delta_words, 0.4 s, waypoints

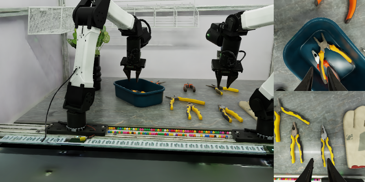R 323 275 1026, 1 93 35, 99 3 -10, 29. L -16 302 1222, -2 96 29, 98 7 -16, 31. Camera 394, 0 28 96, 100 0 0

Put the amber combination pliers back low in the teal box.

R right 5 up 70 near 27 tipaway 13 ccw 8 tipright 2 open 1 L right 1 up 95 near 16 tipaway 17 ccw 2 tipright 5 open 1
